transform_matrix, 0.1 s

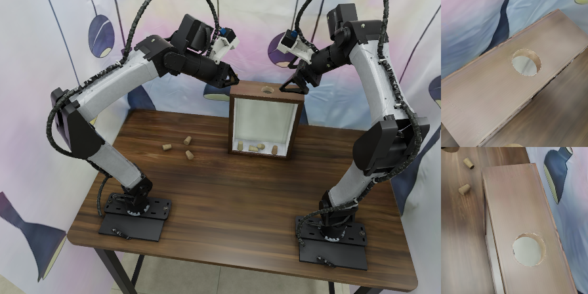R 260 -115 352, 27 68 -68, 96 -22 16, 91. L 238 34 342, 48 -65 -59, -67 -71 23, 18. Camera -491 -33 860, 67 9 -73, 14 -99 0
right matrix: 0.044 0.963 0.267 0.260 0.695 -0.222 0.684 -0.115 0.718 0.156 -0.678 0.352; gripper: 0.091
left matrix: 0.564 -0.670 0.482 0.238 -0.283 -0.706 -0.649 0.034 0.776 0.230 -0.588 0.342; gripper: 0.018

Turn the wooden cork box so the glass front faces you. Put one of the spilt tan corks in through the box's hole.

right matrix: 0.343 0.808 0.478 0.256 0.637 -0.574 0.513 -0.179 0.690 0.129 -0.712 0.329; gripper: 0.092
left matrix: 0.269 -0.847 0.459 0.258 -0.418 -0.532 -0.736 -0.008 0.868 0.006 -0.497 0.337; gripper: 0.000
